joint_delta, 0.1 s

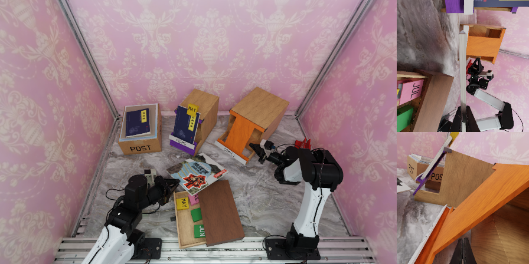R joints -5 121 40 82 -59 -16, 427 -200 114, 60 80 0, 77 -57 29, 0. L joints -19 31 18 -12 28 -86, 208 147 167, 60 -71 -37, 34 -18 92, 6. Camera -122 61 885, 63 0 -77, 0 -100 0

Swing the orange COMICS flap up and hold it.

R494533498459500469500 L496494491533501501494
